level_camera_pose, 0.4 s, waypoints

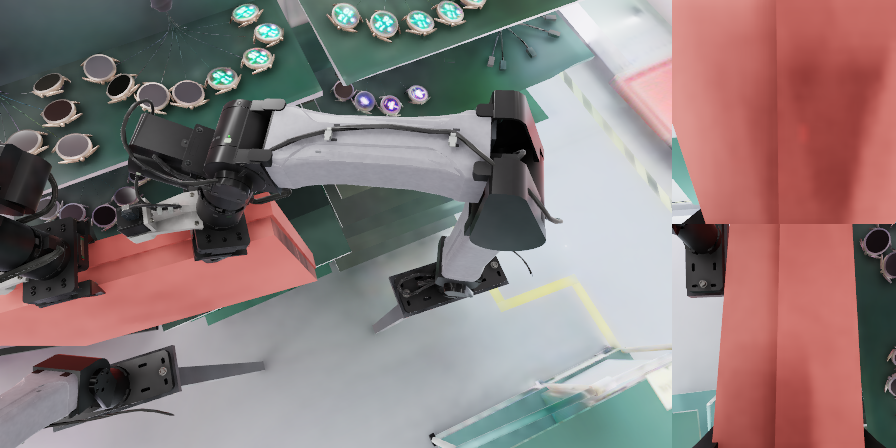R -188 532 163, -42 90 -15, -28 3 96, 60. L -360 554 117, 6 100 0, -25 1 97, 57. Camera 950, 0 94 33, 100 0 0
R453633291458590485472503596060 L410639279506600500475501597057

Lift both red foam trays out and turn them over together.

R453632291457589485473503596018 L410639279506600500476501597017
